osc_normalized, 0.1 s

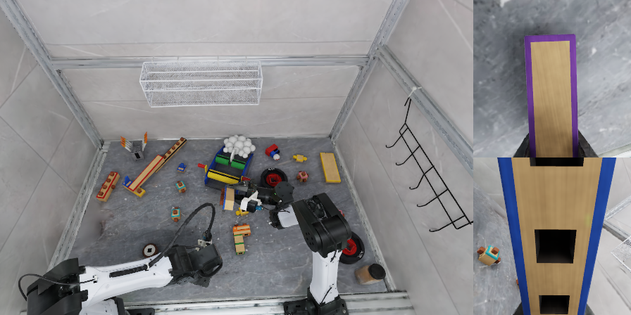R 354 -38 175, 13 99 10, 61 -16 78, 31. L 127 61 42, 17 -11 -98, -31 -95 5, 31. Camera -67 -30 912, 61 -4 -79, -5 -100 2

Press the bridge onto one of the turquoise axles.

[0.000, 0.000, 0.000, 0.000, 0.000, 0.000, 1.00, -0.002, 0.000, -0.013, -0.004, -0.002, 0.000, 1.00]
